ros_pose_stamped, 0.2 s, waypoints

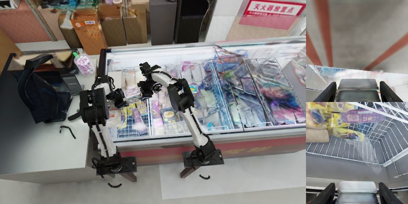R 422 82 4, -11 47 -87, -96 -28 -3, 66. L 392 181 5, 17 -48 -86, 96 28 4, 66. Camera -165 35 956, 49 -3 -87, -8 -100 -2
right_pose: {position: {x: 0.4216, y: 0.0815, z: 0.0038}, orientation: {x: -0.778, y: 0.576, z: 0.191, w: 0.163}}
right_gripper: {position: 0.0664}
left_pose: {position: {x: 0.3916, y: 0.1805, z: 0.0046}, orientation: {x: 0.581, y: 0.770, z: -0.144, w: 0.221}}
left_gripper: {position: 0.0658}

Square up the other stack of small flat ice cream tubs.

right_pose: {position: {x: 0.4217, y: 0.0816, z: 0.0038}, orientation: {x: -0.778, y: 0.576, z: 0.191, w: 0.163}}
right_gripper: {position: 0.0940}
left_gripper: {position: 0.0940}
